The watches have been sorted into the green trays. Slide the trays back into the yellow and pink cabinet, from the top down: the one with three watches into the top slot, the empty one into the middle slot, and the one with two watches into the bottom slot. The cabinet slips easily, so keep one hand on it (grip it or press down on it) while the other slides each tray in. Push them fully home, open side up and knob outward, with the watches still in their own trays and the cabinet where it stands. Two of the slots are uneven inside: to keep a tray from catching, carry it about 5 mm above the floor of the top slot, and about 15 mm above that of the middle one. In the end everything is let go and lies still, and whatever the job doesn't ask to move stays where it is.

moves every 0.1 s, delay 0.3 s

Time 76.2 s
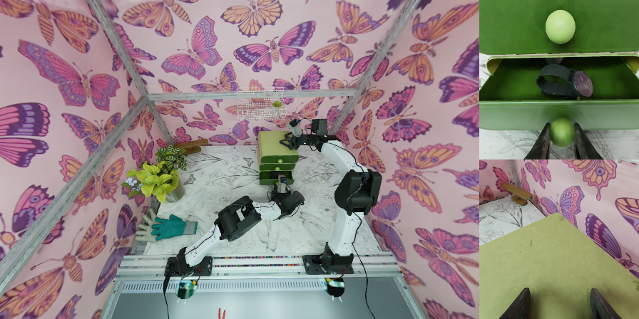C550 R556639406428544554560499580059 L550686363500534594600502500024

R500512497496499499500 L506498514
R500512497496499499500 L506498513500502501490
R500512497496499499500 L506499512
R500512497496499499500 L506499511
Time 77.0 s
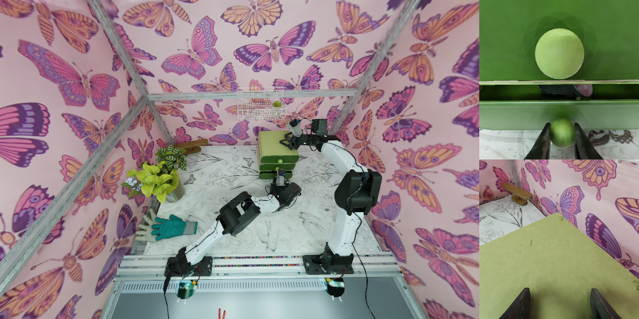C550 R556639406428544554560499580059 L550686373499534594600501500024

R499512497496499499500 L503500510500501500490
R500512497496499499500 L503500508
R500512497496499499500 L503500506
R500512497496499499500 L503500504
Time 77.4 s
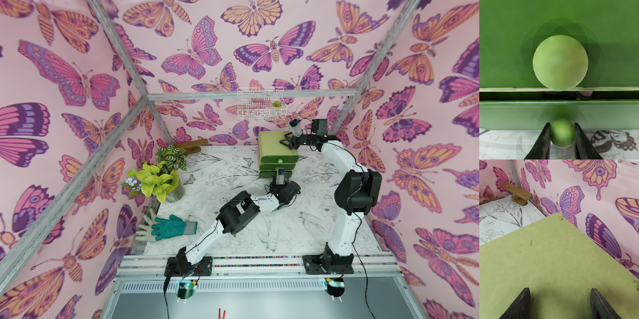C550 R556639406428544554560499580059 L550686375499534594600501500024

R500512497496499499500 L503500503
R500512497496499499500 L503500503
R500512497496499499500 L503500503
R500512497496499499500 L503500503
R500512497496499499500 L503500501
R500512497496499499500 L503500500
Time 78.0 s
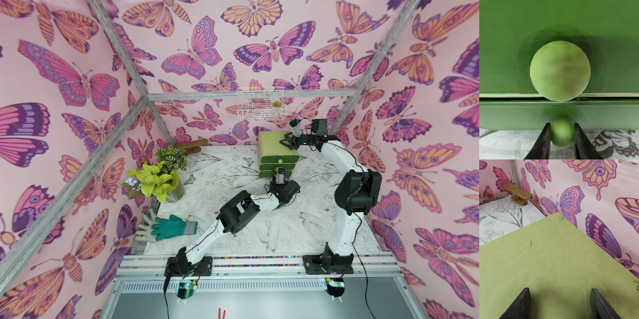C550 R556639406428544554560499580059 L550686376499533594600501501024

R499512497496499499500 L503500500
R499512497496499499500 L503500500
R500512497496499499500 L502500500
R500512497496499499500 L502500499
R500512497496499499500 L502500500
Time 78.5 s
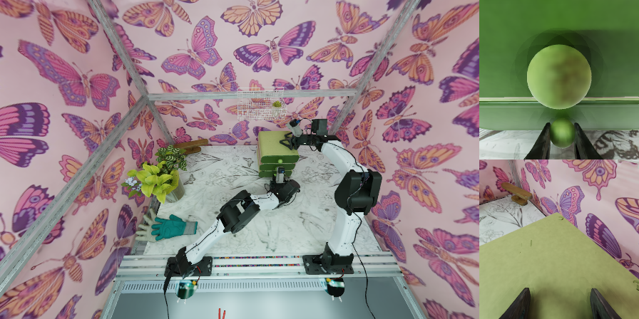C550 R557639406428544554560499580059 L550686376499533594600502501024

R500512497496499499500 L502500500
R500512497496499499500 L502500499
R500512497496499499500 L502500499
R500512497496499499500 L502500500500501500540
R500512497496499499500 L502500500500501500540
R500512497496499499500 L502500499500501500539
R500512497496499499500 L504499499500501499509
R500512497496499499500 L504499499500501499505
R500512497496499499500 L504499498
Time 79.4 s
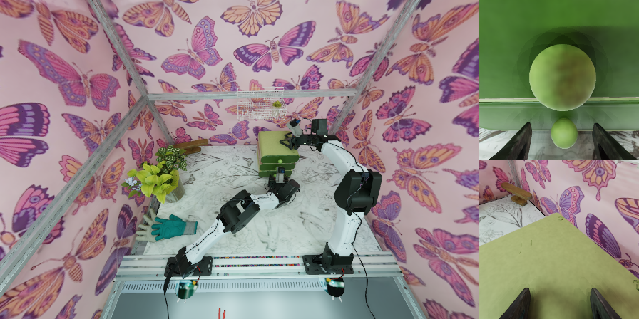C550 R557639406428544554560499580059 L550686377498533594600503501064

R500512497496499499500 L504499499
R500512497496499499500 L503499499
R501507491494499499500 L501499490501500498500
R501503486491498499500 L500498481501498498500
R506493480491497500500 L499496467
R509484476492497500500 L497494456
R509480479495497500500 L500488456500499500500
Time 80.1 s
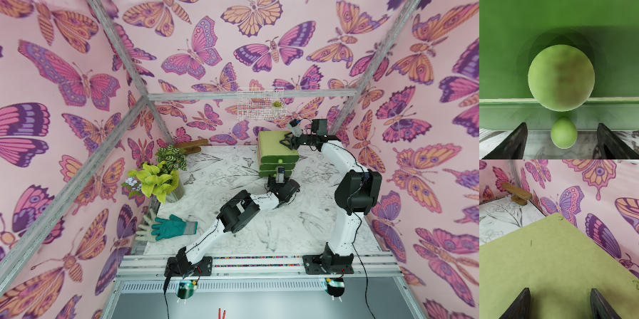C550 R557639406429544554560499580059 L550686377498533594600503501070

R513474481497498502500 L504474458
R513470485 L503466466501500497500
R513466487503499503500 L498469470
R511464490506499503500 L497475473
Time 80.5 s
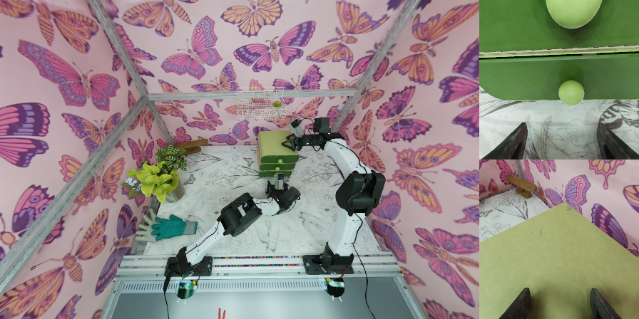C550 R559639401429551549559504581059 L549690368496534594600505502070

R508463493507499503500 L497482475
R509457497511499503500 L500482473500501501500
R512451500513500503500 L502477471500503500500
R510451501514500503500 L502477475
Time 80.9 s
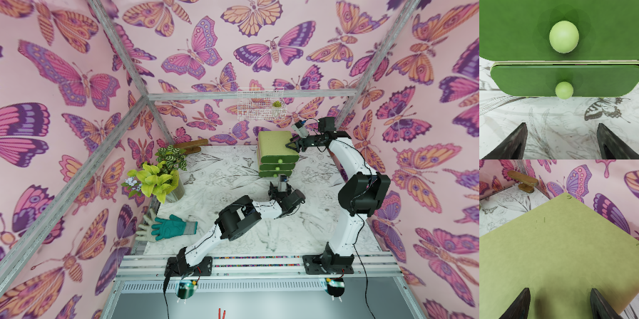C550 R563639397430554546559509580059 L550684363497533594600502503070

R506453502514500503500 L501477480
R501453503515498502500 L499482486
R498453504516498502500 L497487488
R497453504516498502500 L496488488
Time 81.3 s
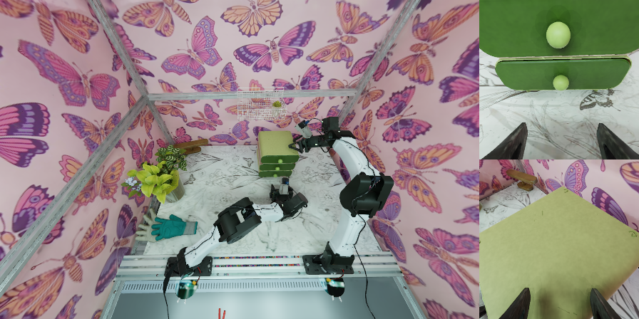C550 R567639395430555546561512579059 L551682358498533594600503501070

R497453505517498502500 L496488488
R497454505516498502500 L498488489
R497460505515498502500 L500490492
R498473504511498503500 L500496496
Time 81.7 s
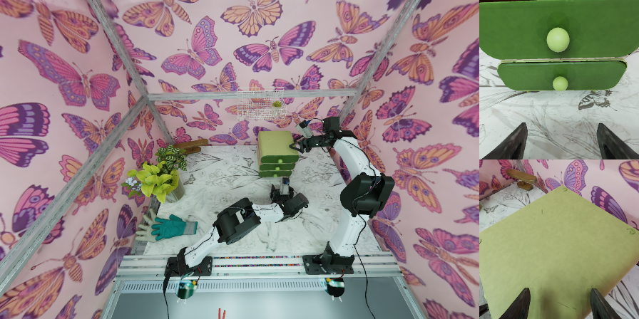C550 R567638395431555546561511578059 L551681357499533594600503501070

R498491504505498502500 L499502499
R500503504 L498505501
R500509503 L499504501
R500509503 L499504501
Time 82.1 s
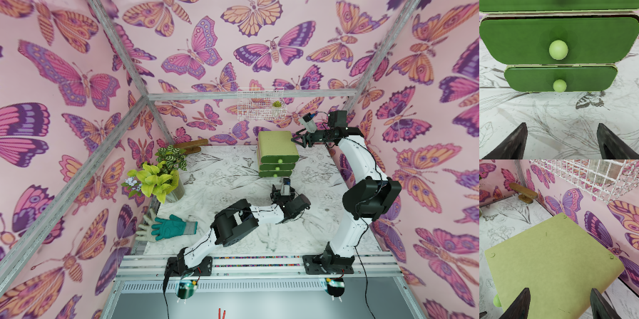C550 R566625396429547552560500580059 L551677355500533595600501500070

R501510503 L500503501
R501509503 L500503501
R501510503 L500502501
R501508503 L500502501
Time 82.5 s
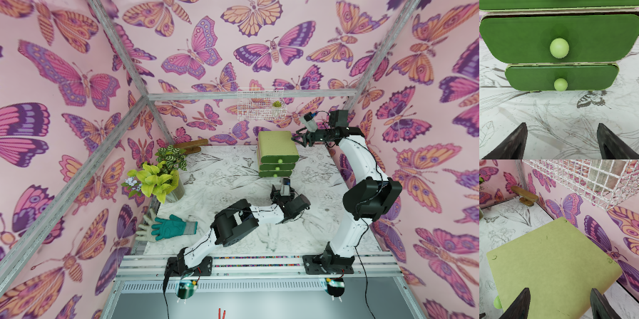C550 R566624396428546552559500581059 L551677355499533594600502500070

R500505501 L500502501
L500502501
L500502501
L500502500
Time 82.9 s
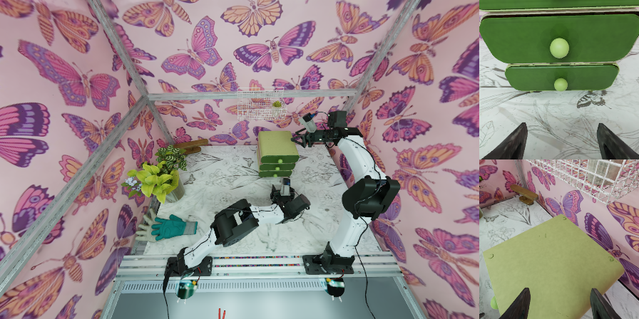C550 R566626397428547552559501581059 L551677355499533594600502500070

L501502500
L501502500
L500502500
L500502500
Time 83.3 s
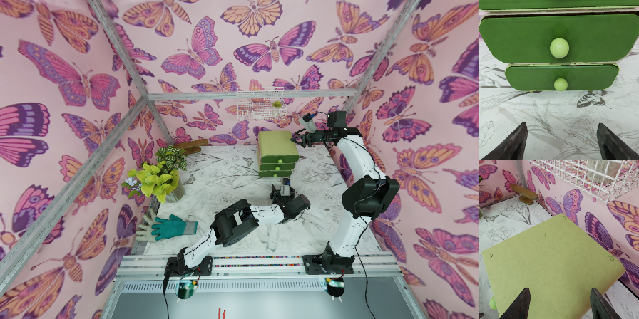C550 R566627397428547552559501581059 L551677355499533594600502500070

hold
L500502500
hold
hold
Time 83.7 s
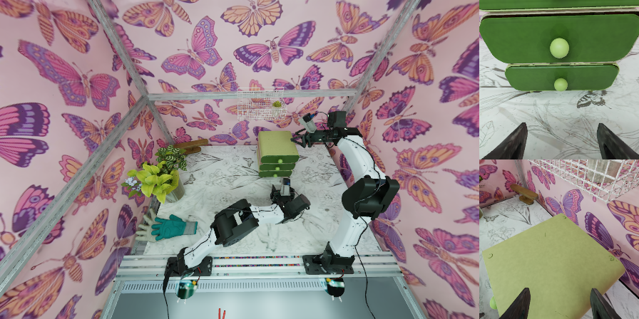C550 R566627397428547551559502581059 L551677355499533594600502500070

hold
hold
hold
hold
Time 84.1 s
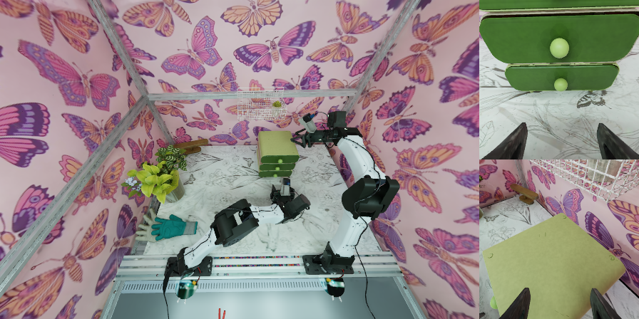C550 R566627396428547551559502581059 L551677355499533594600502500070

done
